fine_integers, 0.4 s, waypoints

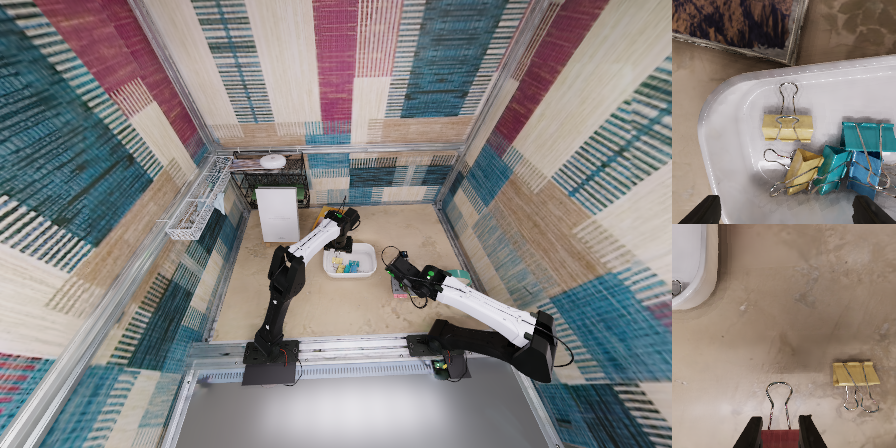R 194 -194 141, 43 -5 -90, -2 -100 4, 19. L 367 41 121, 17 4 -99, -15 -99 -7, 71. Camera -111 51 901, 63 -1 -78, -4 -100 -2
19443,-19423,14083,30195,-131,6861,1896,36735,4115,12074,-30689,2395,-2520,7125

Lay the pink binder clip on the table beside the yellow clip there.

19534,-19325,14404,30205,-192,6977,666,36661,4302,11582,-30724,2389,-2420,7224
